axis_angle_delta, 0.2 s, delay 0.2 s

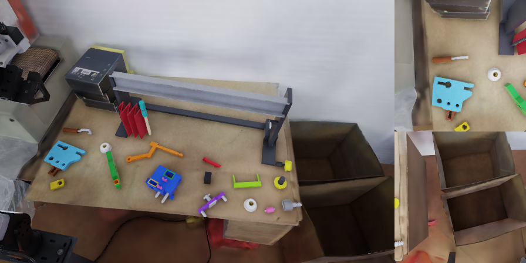R 273 -441 312, 50 1 -86, 2 -100 1, 92. L 271 411 276, 45 0 -89, -3 -100 -1, 92. Camera -49 -39 673, 57 10 -81, 17 -99 0

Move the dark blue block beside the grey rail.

left position: -2.3 -10.6 -5.7; rotation: -0.34 -0.85 -0.41 5.8
